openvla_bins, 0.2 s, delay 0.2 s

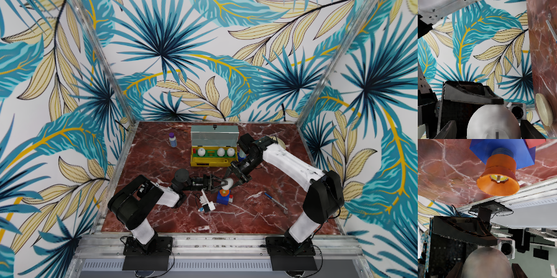R 81 190 745, -66 70 27, 60 71 -36, 44. L 68 195 741, 100 0 -5, 5 43 90, 58. Camera 889, 1 -62 -78

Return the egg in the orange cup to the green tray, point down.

128 128 128 128 128 128 111 128 128 128 128 128 128 161
